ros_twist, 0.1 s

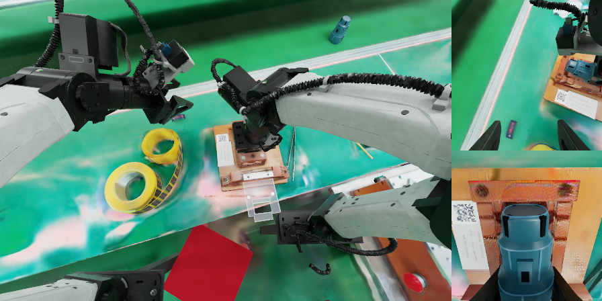R 242 -147 59, 10 -2 -99, -14 -99 1, 45. L 354 -5 182, 28 -71 -64, -96 -26 -12, 57. Camera 51 -18 559, 36 -11 -93, -28 -96 1

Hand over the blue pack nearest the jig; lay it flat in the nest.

right_twist: {linear: {x: 0.003, y: 0.000, z: -0.018}, angular: {x: -0.04, y: 0.09, z: -0.01}}
right_gripper: {position: 0.000}
left_twist: {linear: {x: 0.000, y: 0.000, z: 0.000}, angular: {x: 0.00, y: 0.00, z: 0.00}}
left_gripper: {position: 0.058}
